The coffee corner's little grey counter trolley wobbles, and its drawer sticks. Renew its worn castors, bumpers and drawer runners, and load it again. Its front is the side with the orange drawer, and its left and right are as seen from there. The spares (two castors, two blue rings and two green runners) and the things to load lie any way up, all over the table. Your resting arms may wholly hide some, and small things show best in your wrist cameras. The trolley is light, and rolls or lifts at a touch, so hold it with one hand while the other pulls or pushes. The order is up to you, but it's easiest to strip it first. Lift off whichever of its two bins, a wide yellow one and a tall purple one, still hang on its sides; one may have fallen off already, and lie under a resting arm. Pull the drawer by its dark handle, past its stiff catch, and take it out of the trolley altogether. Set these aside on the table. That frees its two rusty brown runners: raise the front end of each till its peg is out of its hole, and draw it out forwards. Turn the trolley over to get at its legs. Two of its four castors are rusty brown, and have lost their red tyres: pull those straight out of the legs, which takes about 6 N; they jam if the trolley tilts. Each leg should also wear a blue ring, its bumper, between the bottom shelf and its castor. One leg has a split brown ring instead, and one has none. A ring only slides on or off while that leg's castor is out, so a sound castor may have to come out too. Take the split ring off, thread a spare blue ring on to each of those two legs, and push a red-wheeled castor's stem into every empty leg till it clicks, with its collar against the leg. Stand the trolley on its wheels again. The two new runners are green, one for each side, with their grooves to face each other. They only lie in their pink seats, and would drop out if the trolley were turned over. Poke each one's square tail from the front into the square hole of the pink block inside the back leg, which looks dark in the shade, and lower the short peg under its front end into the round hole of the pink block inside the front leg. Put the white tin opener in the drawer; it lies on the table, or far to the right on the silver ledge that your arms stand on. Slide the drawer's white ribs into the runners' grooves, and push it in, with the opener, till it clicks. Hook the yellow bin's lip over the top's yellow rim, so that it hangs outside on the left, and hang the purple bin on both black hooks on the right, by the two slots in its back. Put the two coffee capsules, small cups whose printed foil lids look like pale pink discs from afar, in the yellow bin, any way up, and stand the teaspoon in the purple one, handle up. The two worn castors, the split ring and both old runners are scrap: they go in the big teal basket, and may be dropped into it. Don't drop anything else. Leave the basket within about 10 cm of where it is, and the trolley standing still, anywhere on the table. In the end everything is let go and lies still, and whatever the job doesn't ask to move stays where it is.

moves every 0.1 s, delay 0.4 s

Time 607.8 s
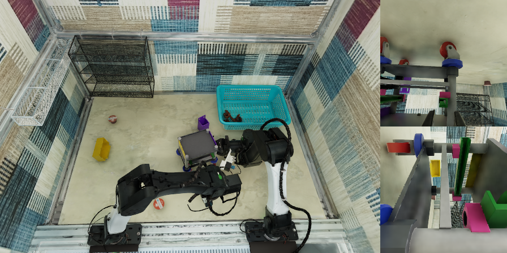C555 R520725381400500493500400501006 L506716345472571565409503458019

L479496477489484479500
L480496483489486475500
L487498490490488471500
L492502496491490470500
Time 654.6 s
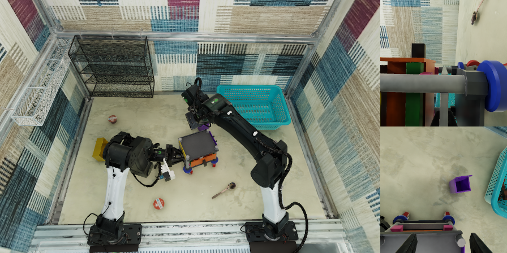C555 R510693399493587549591486539055 L500725368600500495500600498005

R514540512492496492500
R513538508493496493500
R510535507494497495500
R508531503494497495500
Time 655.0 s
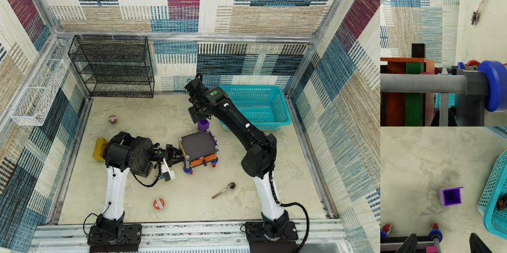C555 R514701409497589545590483541055 L500725368600500495500600498005

R507530501494497495500
R507529499494498496500
R508529499494498496500
R508529499494499496500
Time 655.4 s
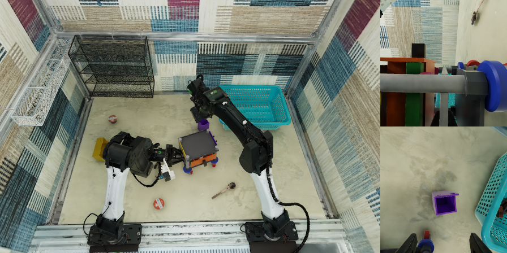C555 R516707413499590543588481543055 L500725368600500495500600498005

R508528499494499496500
R508528498494498496500
R508529497493498495500
R508528496493498495500
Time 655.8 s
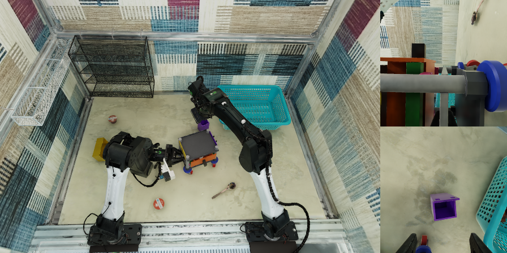C555 R517710415499590543588481544055 L500725368600500495500600498005

R507524496494499496500
R507520495495499496500
R507517494495499497500
R507517493494499496500
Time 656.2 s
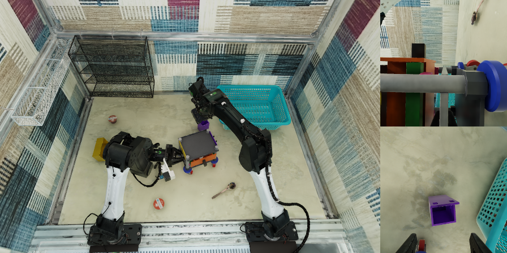C555 R517714416499591542588481544055 L500725368600500495500600498005

R508516493494499496500
R508515493495499496500
R507515493495499496500
R506513493495499497500
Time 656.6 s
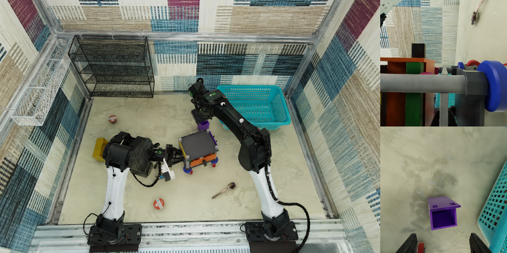C555 R517715416499591542588481544055 L500725368600500495500600498005

R503506496497500498500
R502503497
R501502498
hold
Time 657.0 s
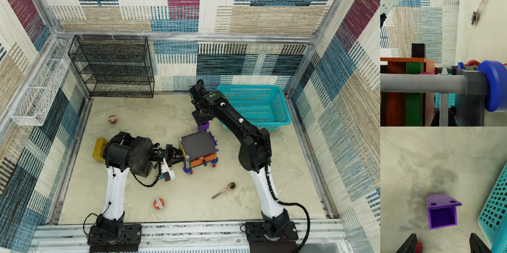C555 R519718415501592539587480546055 L500725368600500495500600498005

hold
hold
hold
R499509503
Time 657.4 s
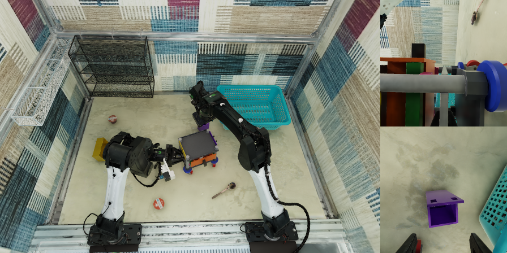C555 R519719415502593537586480546055 L500725368600500495500600498005

R500520505502500501500
R500519505
R500520506503500502500
R497508512506500504500
R496507513506500504500
R496502511506500504500
R495501511505500503500
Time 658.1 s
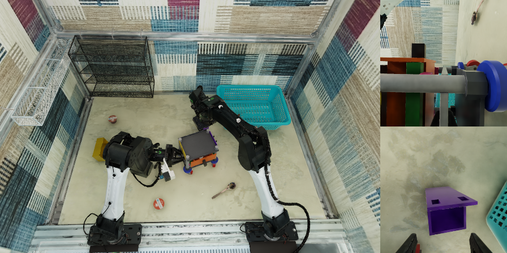C555 R520727413504594534586480546055 L500725368600500495500600498005

R496502509504499503500
R497503509503499502500
R498506509503499502500
R498509508
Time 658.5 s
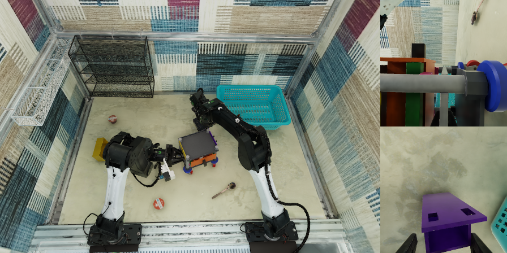C555 R520731415503593537587480546055 L500725368600500495500600498005

R498510507
R498508506
R498505505
R498502504
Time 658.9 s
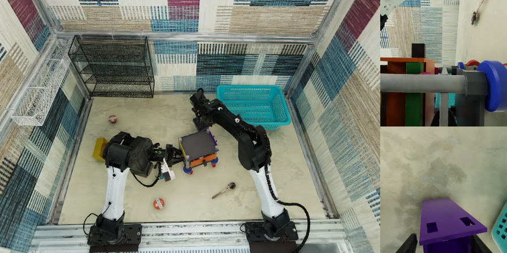C555 R520732417502592538587480545055 L500725368600500495500600498005

R498501503
R498501503
R498501503
R499501502
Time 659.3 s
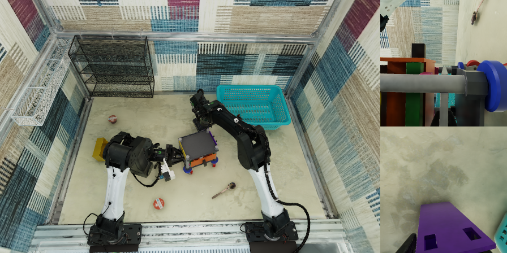C555 R520733418501592539587480546055 L500725368600500495500600498005

hold
hold
hold
R500498501
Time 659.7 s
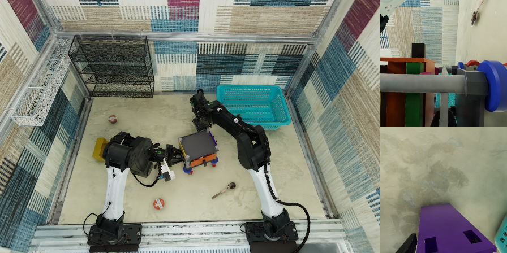C555 R519734418501592539587480546055 L500725368600500495500600498005

R500498500
hold
hold
hold
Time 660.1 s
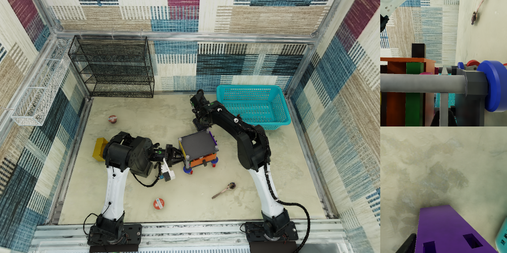C555 R520734419501592540587480546055 L500725368600500495500600498005

hold
R500498500500500500492
R500498500500500500492
R500498500500500500484
R500498500500500500484
R500498500500500500484
R501499500500501499484
R501499500500501499492
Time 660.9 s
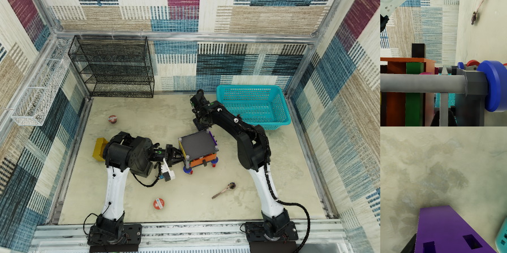C555 R519734418500592540587480546047 L500725368600500495500600498005

R501499500500501499492
R501499500500501499492
hold
hold
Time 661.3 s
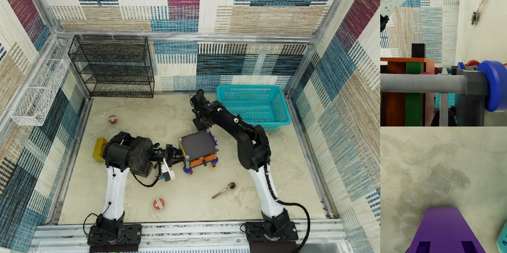C555 R519734418500592539587481546042 L500725368600500495500600498005

R499499502
R499500502
hold
R500502501
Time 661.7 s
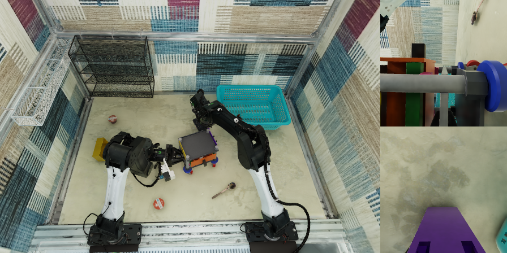C555 R520734418501592539587480546042 L500725368600500495500600498005

R499502500
hold
hold
hold
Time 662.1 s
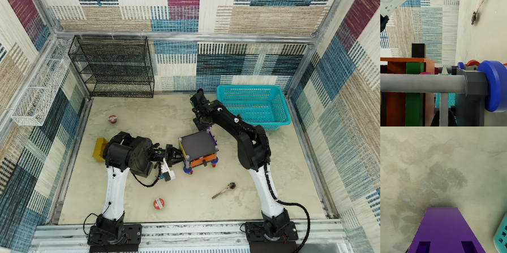C555 R520733418501592539587480546042 L500725368600500495500600498005

hold
R499487501
R499474500
R498458498503496501490
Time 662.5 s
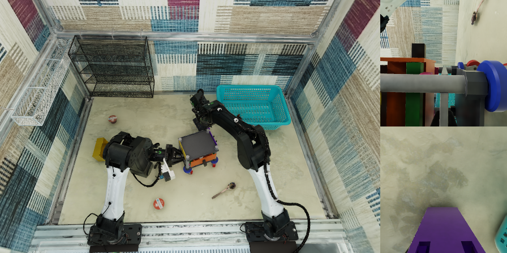C555 R520734418501592539587480545042 L500725368600500495500600498005

R498450493504493501490
R500439486506488500490
R498418484510483501490
R496423487510486502490
R499431485509481501490
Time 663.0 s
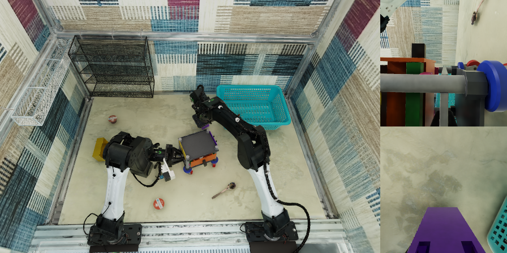C555 R519728420500591541587480545042 L500725368600500495500600498005

R503447481505477498490
R507462476501473494490
R510469473498471492490
R513475472497470491490
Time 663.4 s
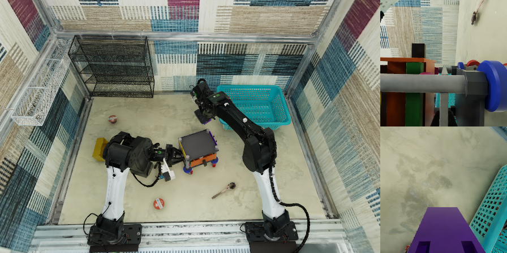C555 R520710418496588548582476552042 L500725368600500495500600498005

R515480472496469491490
R516482472495469491490
R516482471495469491490
R515483470495469491490
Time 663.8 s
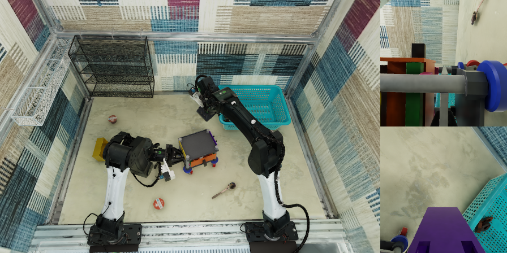C555 R521703414491588546565470570042 L500725368600500495500600498005

R515482470495468491490
R515481470495468492490
R515481470495469492490
R515481470495469492490
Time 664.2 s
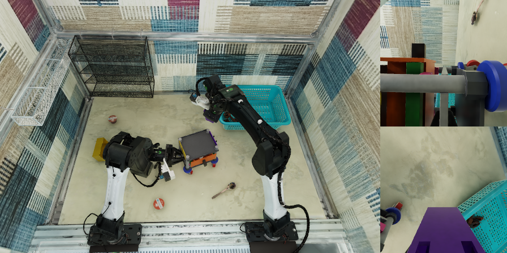C555 R527701409490592538541469586042 L500725368600500495500600498005

R515482470494469493490
R515486469493469493490
R516491469492470493490
R515504469490471494490
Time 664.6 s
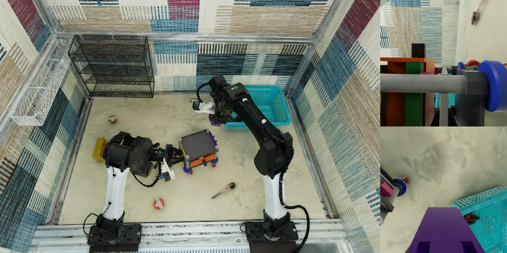C555 R532701404491595528514473595042 L500725368600500495500600498005

R513513470488474495490
R511516472488479496490
R508516475489483497490
R505515478490486499490
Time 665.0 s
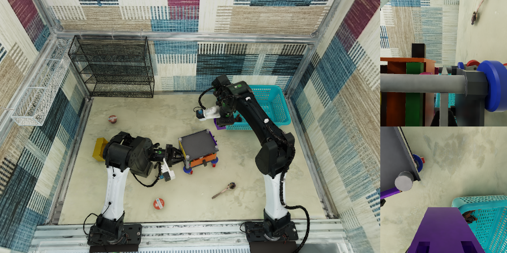C555 R536702399494598520487479597042 L500725368600500495500600498005

R504515480490489500490
R504514482491491500490
R503512484492493500490
R502513485492493500490
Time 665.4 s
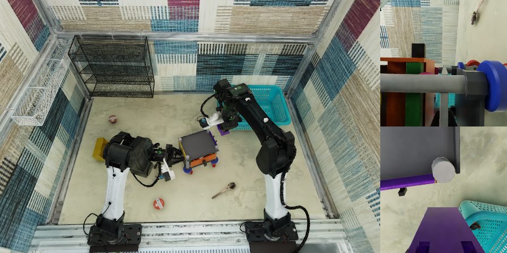C555 R539708395497599511471488595042 L500725368600500495500600498005

R502512486492494501490
R502513486492494501490
R502515485492495500490
R501515485492495500490
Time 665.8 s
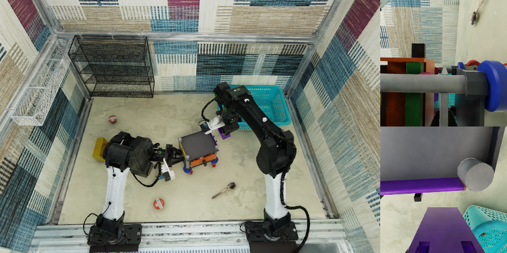C555 R540711394498600507466492594042 L500725368600500495500600498005

R500512486492496501490
R500509487493496501490
R500508488493497501490
R500507487493497501490
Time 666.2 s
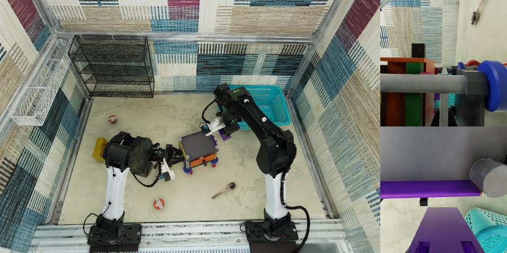C555 R540713393498600506463494593042 L500725368600500495500600498005

R500507487493497501490
R500506487493497501490
R501506488494498501490
R502505489495499500490
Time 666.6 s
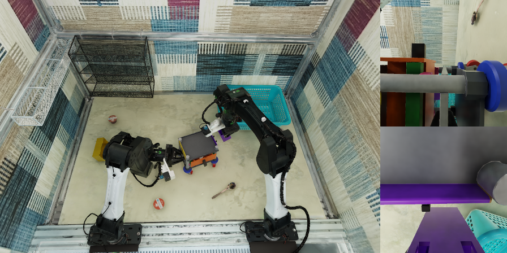C555 R540714393499600505463495593042 L500725368600500495500600498005

R502503492496499500490
R501499496
R501498499
hold
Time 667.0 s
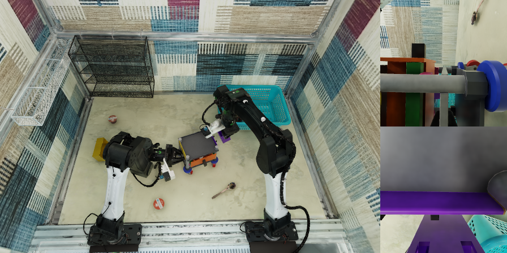C555 R540715391497600501461498592042 L500725368600500495500600498005

R500498501
R500498502
R499498502
R499498502
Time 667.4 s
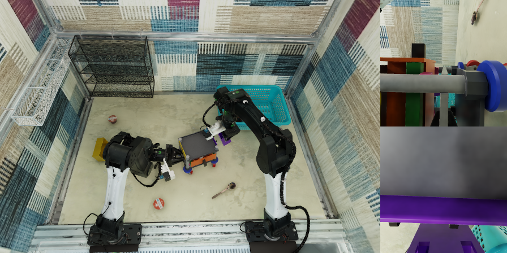C555 R541716389498600499460500592042 L500725368600500495500600498005

R499498502
R499498502
R499498502
R500499501
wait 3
R500501495501501499490
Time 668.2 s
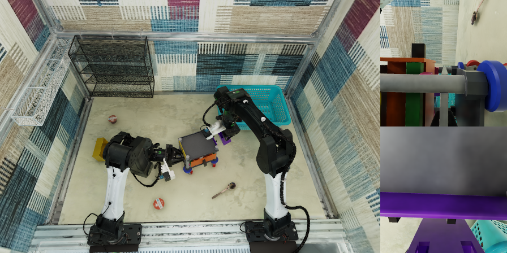C555 R540715390497600499460499592041 L500725368600500495500600498005

R499501491501502498490
R500501490501503498490
R498497491503503498490
R495493493505502499490
R495490495506502499490
R494489496506502500490
R493490497506501500490
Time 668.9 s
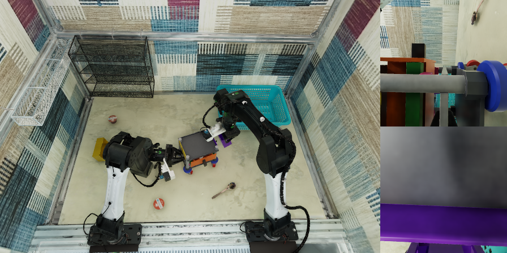C555 R541718387499600496462504592041 L500725368600500495500600498005

R495491497505501500490
R497491498505501500490
R499491499505501500490
R500491500505501500490
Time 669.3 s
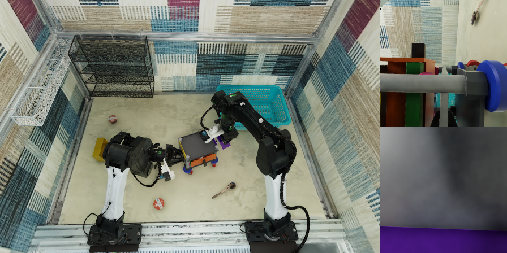C555 R539718386499600497463503593041 L500725368600500495500600498005

R500491499505501500490
R500490499505500500490
R500491500504500500490
R499494501
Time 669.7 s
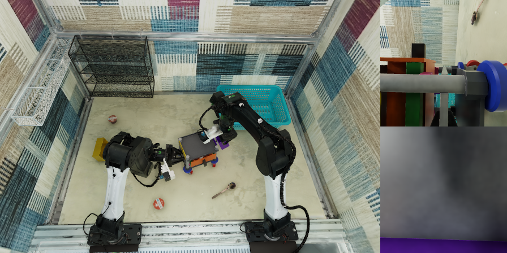C555 R538718386499600497463503593041 L500725368600500495500600498005

hold
hold
hold
hold
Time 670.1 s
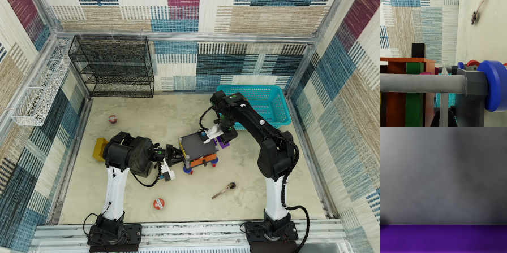C555 R538715385499600501463499593041 L500725368600500495500600498005

R500502499
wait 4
R497501499
R494501498
R492502498
R492503498499501501490
R495506499
R495508499
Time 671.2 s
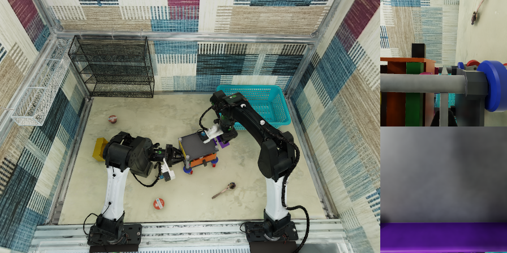C555 R538715385499600501463498593041 L500725368600500495500600498005

R496510500498501503490
R497510501498501505490
R497509501497501508490
R495507500496500511490
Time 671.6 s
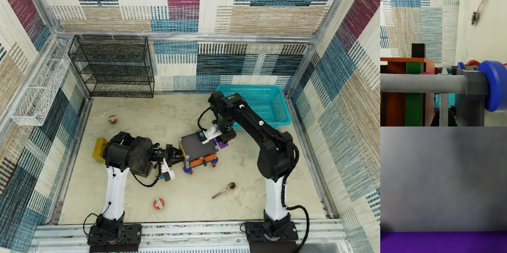C555 R537716385500600501463499593041 L500725368600500495500600498005

R494506500495500513490
R493506500494499514490
R493506500494499515490
R493506500495499515490
